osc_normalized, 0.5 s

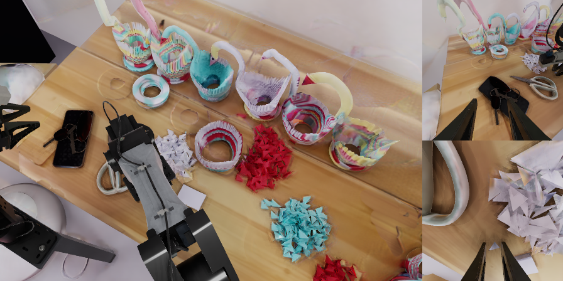R 237 77 15, -1 -2 -100, 90 -44 0, 25. L 224 395 125, 81 -37 -46, -41 -91 1, 50. Camera 112 -144 778, 36 20 -91, 48 -88 0

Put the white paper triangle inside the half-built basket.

[-0.003, 0.001, -0.024, 0.003, 0.002, 0.001, 0.49, 0.000, 0.000, 0.000, 0.000, 0.000, 0.000, -0.09]
